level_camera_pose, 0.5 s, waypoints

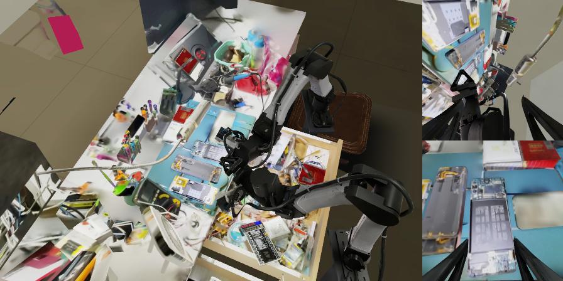R 52 1122 742, -63 73 26, 40 1 92, 70. L 58 990 609, -59 29 75, -43 -90 1, 91. Camera 1140, 0 81 59, 100 0 0
R513781436437573526540501592070 L514747402441529575457410501091

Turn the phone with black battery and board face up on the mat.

R513782436437573527540501592060 L514750401441531575454411501092
